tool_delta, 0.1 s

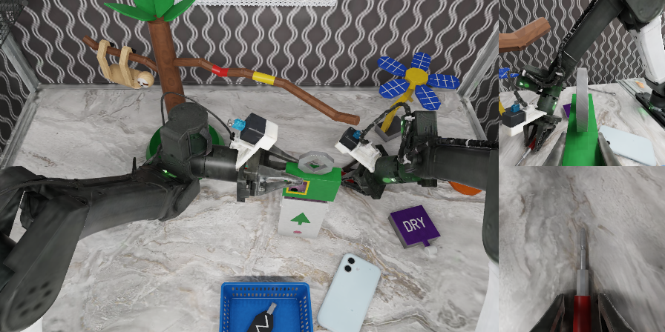R 218 701 463, -62 70 36, 50 0 87, 34. L 79 505 338, 99 3 -13, -13 1 -99, 27. Camera 714, 1 82 57, 100 -1 0

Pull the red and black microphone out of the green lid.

R501499497500500500502 L500500500500500500473
